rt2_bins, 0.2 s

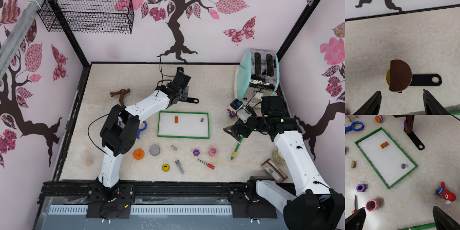R 258 -213 179, 43 51 -75, 76 -65 0, 93. L 471 10 120, 69 -13 -71, -18 -98 0, 59. Camera -120 42 918, 49 0 -87, 0 -100 0

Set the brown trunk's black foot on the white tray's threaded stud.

0 128 128 128 128 128 128 0 134 129 124 127 127 130 96
